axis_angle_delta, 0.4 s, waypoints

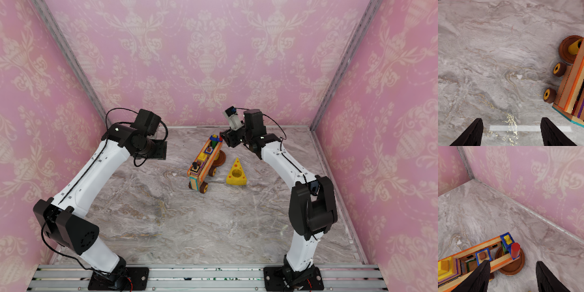R 492 -83 241, 67 56 -49, 65 -76 0, 53. L 377 194 247, 48 4 -87, 0 -100 -4, 64. Camera -114 -57 872, 64 1 -77, 0 -100 -1

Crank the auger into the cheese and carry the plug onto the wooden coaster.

right position: -0.9 -0.8 0.6; rotation: -0.20 0.93 0.32 1.1; gripper: 5.5
left position: 0.0 0.0 0.0; rotation: 0.89 -0.09 -0.44 0.2; gripper: 6.5
